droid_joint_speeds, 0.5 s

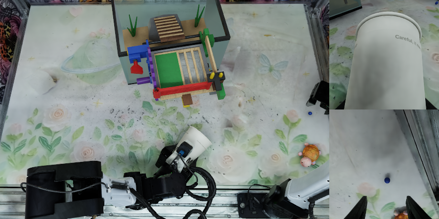R joints -29 106 77 -61 0 0, 295 -469 62, 1 0 -100, -49 -87 -1, 57. L joints -82 105 29 39 -37 -25, 154 -51 20, 68 -54 -48, -62 -79 1, 68. Camera -1 3 844, 34 2 -94, 1 -100 -2

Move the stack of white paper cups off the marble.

[0.00, 0.00, 0.00, 0.00, 0.00, 0.00, 0.41, 0.01, -0.03, 0.02, -0.07, 0.02, -0.01, 0.00]
